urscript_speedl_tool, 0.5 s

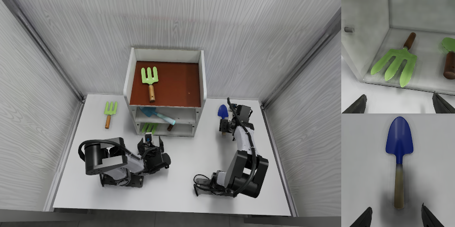R 325 891 438, 4 88 48, 100 1 -10, 64. L -86 931 372, -5 33 94, 100 -6 7, 86. Camera 976, 2 87 50, 100 -2 0

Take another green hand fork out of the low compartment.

speedl(in_tool([0.000, 0.000, 0.000, 0.00, 0.00, 0.00]), a=5) # right
rq_move(77) # right
speedl(in_tool([0.001, 0.003, 0.028, -0.02, 0.04, -0.01]), a=5) # left
rq_move(16) # left
